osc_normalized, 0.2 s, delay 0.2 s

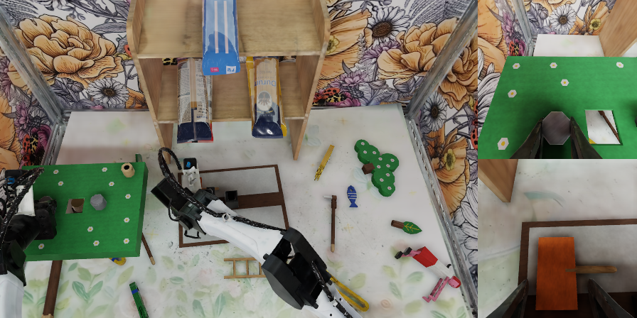R 437 120 20, 63 3 -77, 6 -100 0, 68. L 330 425 202, 79 2 -61, 3 -100 0, 28. Camera -8 14 926, 53 -2 -85, -2 -100 1

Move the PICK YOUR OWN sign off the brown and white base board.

[0.000, -0.002, 0.001, -0.003, 0.002, -0.009, -0.34, 0.000, 0.000, 0.000, 0.000, 0.000, 0.000, 1.00]
